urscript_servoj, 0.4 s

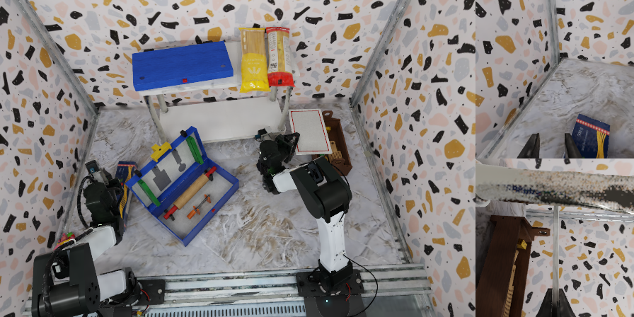R joints 25 121 57 59 70 -87, 472 -255 135, 71 -71 -3, 5 0 100, 5. L joints 11 74 17 45 -13 2, 349 412 143, 89 41 -21, 40 -91 -7, 24. Camera -121 -12 949, 53 -3 -85, -5 -100 0
servoj([0.4406, 2.1165, 0.9909, 1.0310, 1.2246, -1.5229]) # right
rq_move(242) # right
servoj([0.1976, 1.2912, 0.2974, 0.7783, -0.2310, 0.0361]) # left
rq_move(190) # left

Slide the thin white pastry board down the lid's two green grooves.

servoj([0.3398, 1.6113, 0.7931, 0.5025, 0.8187, -1.1571]) # right
rq_move(255) # right
servoj([0.2107, 1.2043, 0.3363, 0.5925, -0.1865, -0.0153]) # left
